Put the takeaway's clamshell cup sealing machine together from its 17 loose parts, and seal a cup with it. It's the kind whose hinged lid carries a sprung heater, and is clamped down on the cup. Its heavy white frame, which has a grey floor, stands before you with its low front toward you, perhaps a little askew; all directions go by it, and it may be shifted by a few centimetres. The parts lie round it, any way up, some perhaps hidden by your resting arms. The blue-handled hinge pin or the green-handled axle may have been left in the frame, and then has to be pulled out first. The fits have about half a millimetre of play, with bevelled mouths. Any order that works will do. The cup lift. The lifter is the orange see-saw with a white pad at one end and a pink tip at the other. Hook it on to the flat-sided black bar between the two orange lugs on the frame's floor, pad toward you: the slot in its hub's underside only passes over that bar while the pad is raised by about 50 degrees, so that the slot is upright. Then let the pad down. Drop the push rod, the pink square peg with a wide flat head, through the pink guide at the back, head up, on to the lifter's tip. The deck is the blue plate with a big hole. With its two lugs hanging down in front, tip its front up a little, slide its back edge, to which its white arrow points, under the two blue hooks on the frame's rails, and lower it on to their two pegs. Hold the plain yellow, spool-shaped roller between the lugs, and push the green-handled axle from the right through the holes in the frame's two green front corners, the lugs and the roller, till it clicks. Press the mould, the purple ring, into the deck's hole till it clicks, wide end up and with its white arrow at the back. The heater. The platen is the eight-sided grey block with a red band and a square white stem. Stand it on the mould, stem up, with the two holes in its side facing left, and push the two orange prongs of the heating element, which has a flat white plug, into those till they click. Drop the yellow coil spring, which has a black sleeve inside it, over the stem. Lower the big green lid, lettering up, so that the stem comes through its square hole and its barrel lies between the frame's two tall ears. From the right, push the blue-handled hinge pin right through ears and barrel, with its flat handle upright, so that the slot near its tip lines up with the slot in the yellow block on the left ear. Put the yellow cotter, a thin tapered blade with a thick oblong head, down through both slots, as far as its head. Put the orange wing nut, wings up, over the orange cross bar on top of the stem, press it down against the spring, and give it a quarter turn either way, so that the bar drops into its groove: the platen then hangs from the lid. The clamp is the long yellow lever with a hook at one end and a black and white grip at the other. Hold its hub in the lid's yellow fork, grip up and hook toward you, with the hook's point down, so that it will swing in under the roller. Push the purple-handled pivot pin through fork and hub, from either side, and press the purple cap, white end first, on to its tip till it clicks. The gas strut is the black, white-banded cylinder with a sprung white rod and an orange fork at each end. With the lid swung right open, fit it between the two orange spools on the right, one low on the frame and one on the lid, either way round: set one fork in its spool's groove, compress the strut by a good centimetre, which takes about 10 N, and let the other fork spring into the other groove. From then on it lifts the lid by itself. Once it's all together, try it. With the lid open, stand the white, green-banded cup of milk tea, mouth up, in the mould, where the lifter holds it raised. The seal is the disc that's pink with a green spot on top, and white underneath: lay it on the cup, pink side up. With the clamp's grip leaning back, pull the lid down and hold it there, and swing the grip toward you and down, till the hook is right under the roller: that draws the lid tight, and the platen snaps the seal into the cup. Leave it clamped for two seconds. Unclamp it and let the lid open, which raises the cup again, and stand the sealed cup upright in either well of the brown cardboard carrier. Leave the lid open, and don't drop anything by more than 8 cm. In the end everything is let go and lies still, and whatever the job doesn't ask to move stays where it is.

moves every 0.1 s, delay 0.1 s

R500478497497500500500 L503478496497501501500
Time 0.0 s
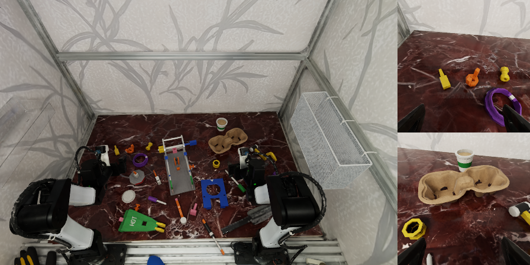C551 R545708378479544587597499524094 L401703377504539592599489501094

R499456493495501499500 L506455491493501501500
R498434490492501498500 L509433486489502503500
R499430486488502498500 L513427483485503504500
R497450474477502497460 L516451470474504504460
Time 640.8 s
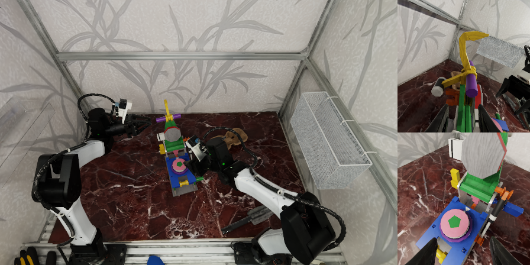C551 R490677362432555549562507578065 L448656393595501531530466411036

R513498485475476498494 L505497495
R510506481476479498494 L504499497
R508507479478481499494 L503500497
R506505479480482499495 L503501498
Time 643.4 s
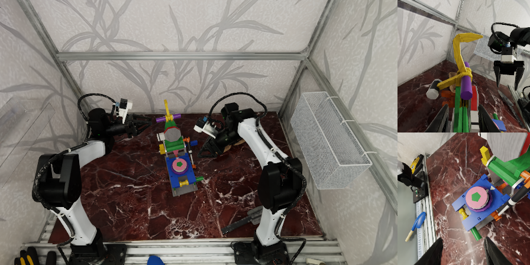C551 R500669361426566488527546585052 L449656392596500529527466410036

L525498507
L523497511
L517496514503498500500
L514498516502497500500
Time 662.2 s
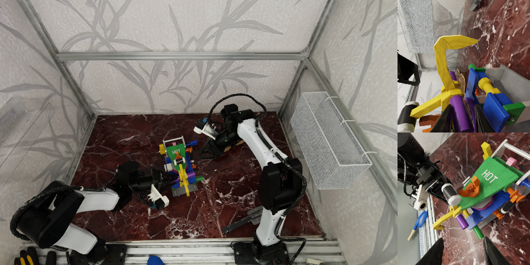C551 R500669360426566487527547584050 L476692344593526527479596481028

R499499503 L501492499501502497500
L502493499501502498500
L502493499501502498500
L502493499502502498500
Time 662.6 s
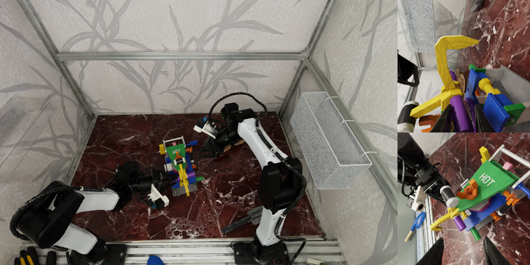C551 R500669361426566488527545585050 L476692344593526527480596479028

L501493499502502498500
L502494499
L502494500
L502486502499500495500
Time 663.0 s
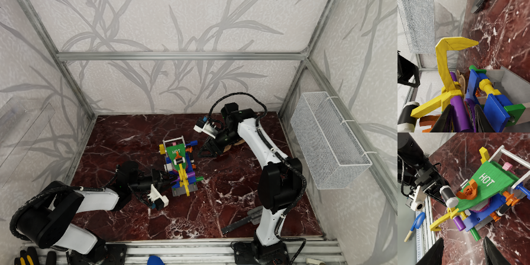C551 R500669361426566488527545585050 L476692344593525526480596479028

L501478504496499491500
L501468507491498486500
L500460511489496482500
L498452518489493479495
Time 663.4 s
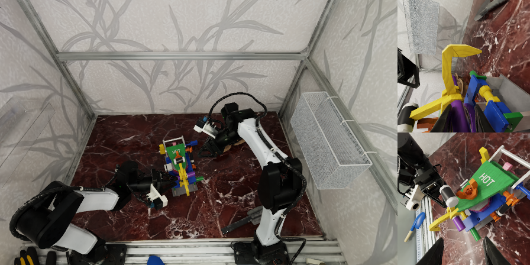C551 R500669361426566488527545585050 L477690342595522521485594468028

L497447522490492477495
L497445525489491478500
L496444528488491479500
L495444532485491482500
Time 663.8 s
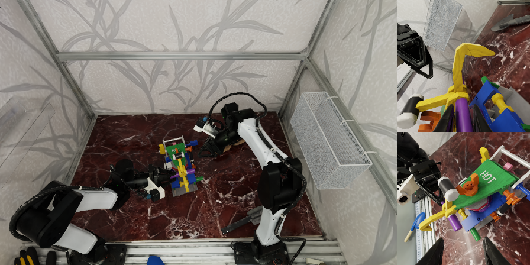C551 R500669361426566488527545585050 L476682344597512522501586449024

L494442535485492484500
L493442537484492486500
L492445537483493487500
L490450538481493489500
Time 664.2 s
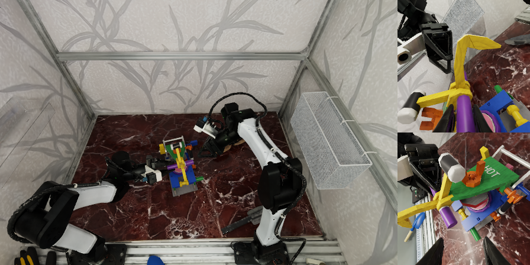C551 R500669361426566488527545585050 L475674350597506523512573432024

L489455539480493489500
L489460540479493490500
L489464541479494490500
L490470543478494491500
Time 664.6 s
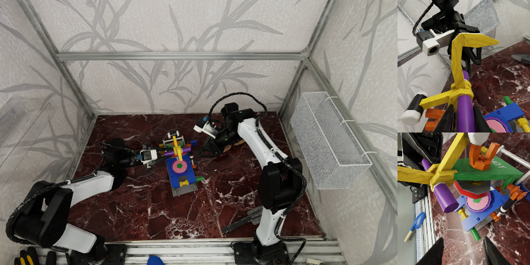C551 R500669361426566488527545585050 L472662360597503524520550416024

L489474543477495491500
L489476543478495491500
L488477543478495491500
L488480544479495491500
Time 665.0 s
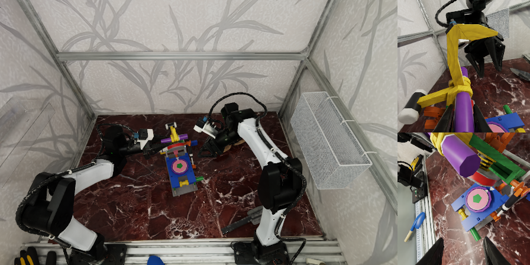C551 R500669361426566488527545585050 L469658370597503525523522405024

L488481544479495492500
L488484544480495492500
L488485544480495492500
L489487539483495492500
